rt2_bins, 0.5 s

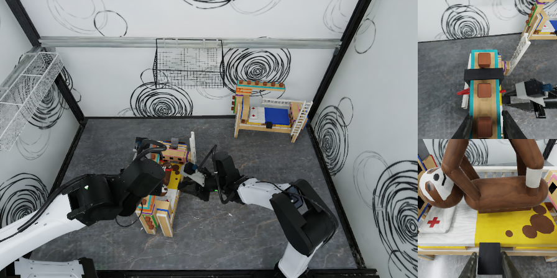R 290 21 124, 14 89 -44, 99 -16 0, 24. L 242 102 313, 82 -11 -57, -13 -99 0, 32. Camera -131 -49 897, 64 -2 -77, -1 -100 1

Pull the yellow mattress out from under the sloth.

0 128 128 128 128 128 128 255 124 128 130 127 118 126 255
